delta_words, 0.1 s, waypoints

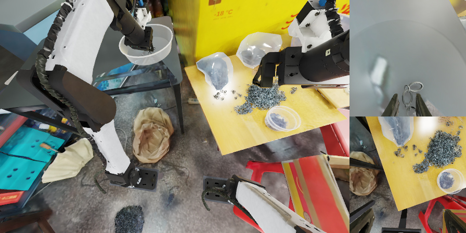R 226 234 202, 3 88 47, 100 1 -9, 93. L -143 287 473, 15 85 50, 96 0 -29, 24. Camera 548, -10 89 45, 99 11 0

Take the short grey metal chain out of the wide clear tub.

L right 3 down 4 near 3 tipnear 1 cw 1 close 4
